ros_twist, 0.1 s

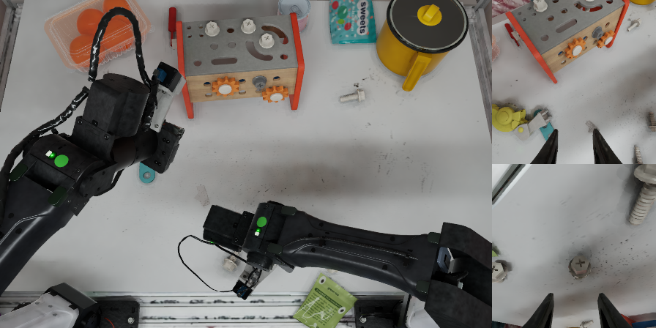R 147 -63 67, 22 -18 -96, 59 81 -2, 43. L 299 129 229, 54 -33 -78, -51 -86 1, 33. Camera 12 10 876, 33 -1 -94, 0 -100 1

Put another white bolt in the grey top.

right_twist: {linear: {x: 0.003, y: 0.002, z: -0.038}, angular: {x: 0.00, y: 0.00, z: 0.00}}
right_gripper: {position: 0.044}
left_twist: {linear: {x: 0.000, y: 0.000, z: 0.000}, angular: {x: 0.00, y: 0.00, z: 0.00}}
left_gripper: {position: 0.032}
